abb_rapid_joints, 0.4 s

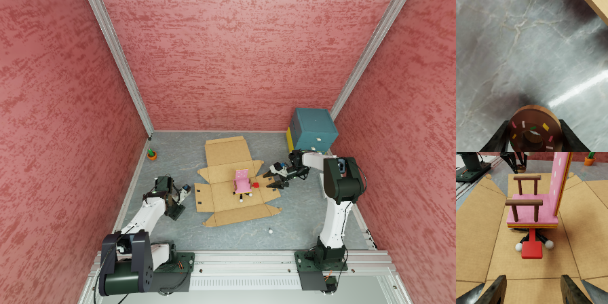R joints 4 120 76 -55 -66 -102, 334 -126 81, -14 90 -41, 99 16 1, 52. L joints 4 67 30 -38 4 39, 209 308 34, 25 -5 -97, -57 -81 -10, 50. Camera -130 85 869, 64 -2 -77, -1 -100 2
T_ROB_R: MoveAbsJ [4.4,120.1,75.9,-55.5,-66.3,-101.5], vmax, fine, tool0;
T_ROB_R: g_MoveTo 52.2;
T_ROB_L: MoveAbsJ [4.2,66.5,29.9,-38.4,3.9,39.0], vmax, fine, tool0;
T_ROB_L: g_MoveTo 49.6;

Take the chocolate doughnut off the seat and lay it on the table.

T_ROB_L: MoveAbsJ [4.0,68.4,27.7,-33.7,3.4,39.2], vmax, fine, tool0;
T_ROB_L: g_MoveTo 48.1;
